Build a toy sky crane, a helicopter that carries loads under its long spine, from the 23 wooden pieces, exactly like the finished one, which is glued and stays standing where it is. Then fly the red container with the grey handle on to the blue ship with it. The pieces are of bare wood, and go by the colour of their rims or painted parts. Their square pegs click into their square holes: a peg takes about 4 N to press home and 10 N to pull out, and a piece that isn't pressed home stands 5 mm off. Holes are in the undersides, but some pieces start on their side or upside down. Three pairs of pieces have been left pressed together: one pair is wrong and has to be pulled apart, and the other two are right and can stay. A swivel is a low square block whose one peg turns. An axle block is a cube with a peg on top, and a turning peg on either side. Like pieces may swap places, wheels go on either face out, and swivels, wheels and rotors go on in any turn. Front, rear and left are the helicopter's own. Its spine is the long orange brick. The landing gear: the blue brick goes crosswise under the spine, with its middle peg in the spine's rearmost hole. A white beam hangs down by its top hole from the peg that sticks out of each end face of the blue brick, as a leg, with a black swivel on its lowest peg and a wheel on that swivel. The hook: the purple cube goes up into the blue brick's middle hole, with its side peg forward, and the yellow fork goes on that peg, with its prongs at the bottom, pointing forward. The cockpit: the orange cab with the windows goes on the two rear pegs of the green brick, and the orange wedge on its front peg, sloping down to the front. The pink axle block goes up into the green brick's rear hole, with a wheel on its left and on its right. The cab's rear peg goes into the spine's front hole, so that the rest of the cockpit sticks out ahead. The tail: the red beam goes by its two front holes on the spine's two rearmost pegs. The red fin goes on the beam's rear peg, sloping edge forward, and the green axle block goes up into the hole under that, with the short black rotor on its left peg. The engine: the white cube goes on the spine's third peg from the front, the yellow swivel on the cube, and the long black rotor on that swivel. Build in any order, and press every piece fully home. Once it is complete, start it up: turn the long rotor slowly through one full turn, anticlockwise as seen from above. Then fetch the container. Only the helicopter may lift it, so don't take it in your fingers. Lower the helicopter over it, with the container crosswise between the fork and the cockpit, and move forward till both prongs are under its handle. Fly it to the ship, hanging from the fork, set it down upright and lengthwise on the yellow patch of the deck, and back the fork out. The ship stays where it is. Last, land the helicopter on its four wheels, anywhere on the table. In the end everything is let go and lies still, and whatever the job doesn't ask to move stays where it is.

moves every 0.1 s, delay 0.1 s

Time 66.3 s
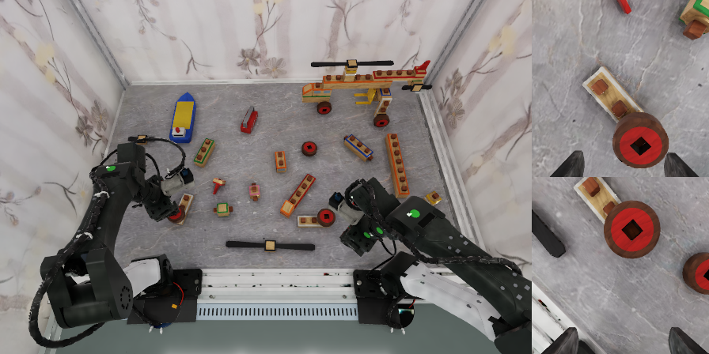C563 R552700310480596520565497576070 L430701333520596517554503416058

R502501497 L528492512486492502500
R501501497 L528494513487489504500
R501501498 L529495514490488505500
L530495513491487506500
L531497511492487507500
